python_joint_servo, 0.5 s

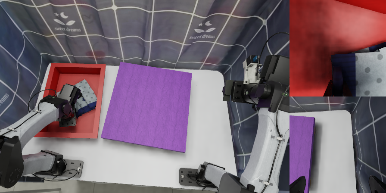R joints -13 77 98 -83 -5 -11, 277 -362 310, 48 -3 -88, -3 -100 1, 92. L joints -12 79 40 -47 -14 -115, 217 305 36, 12 22 -97, 96 22 17, 13. Camera -37 -46 920, 40 1 -91, 7 -100 2
right.servo_j([-0.235, 1.345, 1.710, -1.447, -0.090, -0.187])
right.gripper.move(0.092)
left.servo_j([-0.209, 1.373, 0.692, -0.817, -0.239, -2.009])
left.gripper.move(0.013)

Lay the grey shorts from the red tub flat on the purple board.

left.servo_j([-0.207, 1.379, 0.698, -0.823, -0.237, -1.999])
left.gripper.move(0.000)
